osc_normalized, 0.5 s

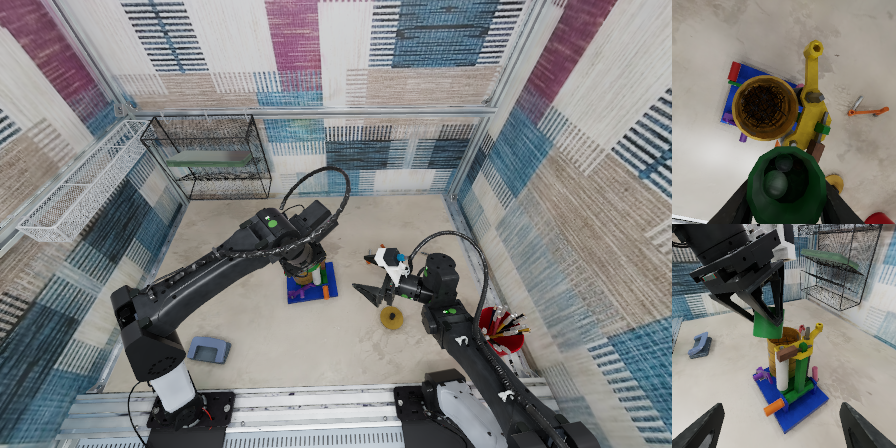R 257 -130 220, 42 89 -15, 90 -43 -2, 82. L 295 10 221, 38 -7 -92, 43 -87 24, 43. Camera -45 -60 794, 62 -1 -78, -3 -100 -1

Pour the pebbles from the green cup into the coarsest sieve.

[0.000, 0.000, 0.000, 0.000, 0.000, 0.000, -0.80, 0.017, -0.023, -0.035, -0.126, 0.095, 0.005, 1.00]
